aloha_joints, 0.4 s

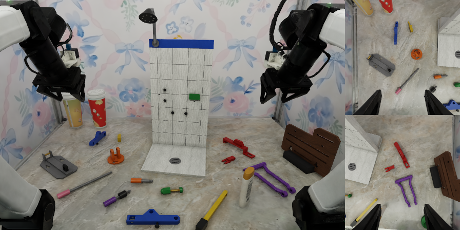R joints 1 67 83 -75 -1 -3, 263 -290 282, 51 4 -86, 9 -100 1, 61. L joints -3 68 84 -74 1 2, 272 293 285, 53 -3 -85, -9 -100 -1, 61. Camera -317 18 484, 92 -2 -40, -2 -100 1
[-0.045, 1.189, 1.474, -1.290, 0.018, 0.037, 0.66, 0.023, 1.173, 1.455, -1.306, -0.016, -0.051, 0.66]

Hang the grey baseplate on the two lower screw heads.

[-0.047, 1.193, 1.482, -1.382, 0.032, 0.051, 0.65, 0.025, 1.172, 1.467, -1.369, -0.027, -0.058, 0.65]
